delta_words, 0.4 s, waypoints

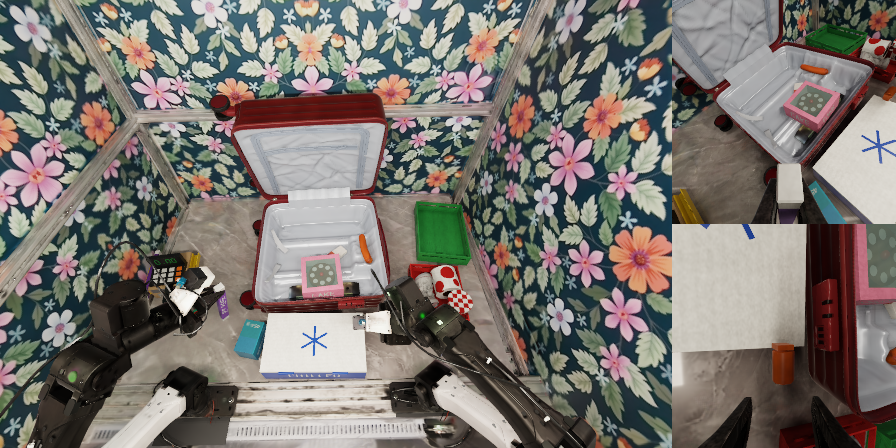R 105 763 293, -38 86 34, 1 -37 93, 45. L -274 587 294, 53 46 71, 71 22 -67, 14. Camera 897, -1 77 64, 100 2 0

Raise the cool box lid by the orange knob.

R left 19 down 40 away 17 open 1 L right 0 tipaway 0 close 14
